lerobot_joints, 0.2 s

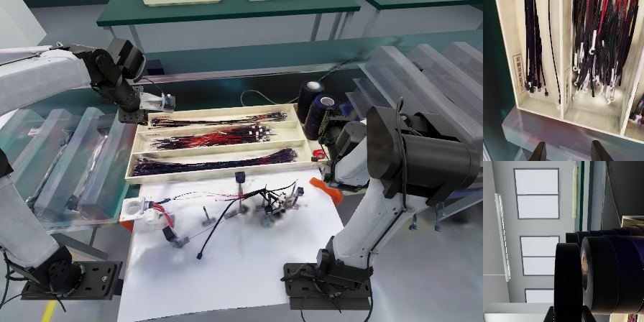R joints -12 106 29 77 -10 90, 442 -380 166, 100 -5 0, 0 1 -100, 20. L joints -18 109 96 -56 -9 67, 427 198 161, 37 5 -93, -92 -10 -38, 37. Camera -65 -108 607, 59 0 -81, 0 -100 0
{"right_j1.pos": -12.4, "right_j2.pos": 105.8, "right_j3.pos": 28.8, "right_j4.pos": 77.4, "right_j5.pos": -9.8, "right_j6.pos": 90.1, "right_grip.pos": 21, "left_j1.pos": -18.3, "left_j2.pos": 109.2, "left_j3.pos": 95.5, "left_j4.pos": -56.4, "left_j5.pos": -9.4, "left_j6.pos": 66.6, "left_grip.pos": 39}

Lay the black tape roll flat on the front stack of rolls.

{"right_j1.pos": -12.5, "right_j2.pos": 106.7, "right_j3.pos": 28.2, "right_j4.pos": 77.2, "right_j5.pos": -9.9, "right_j6.pos": 89.9, "right_grip.pos": 9, "left_j1.pos": -18.3, "left_j2.pos": 109.2, "left_j3.pos": 95.5, "left_j4.pos": -56.4, "left_j5.pos": -9.4, "left_j6.pos": 66.6, "left_grip.pos": 39}
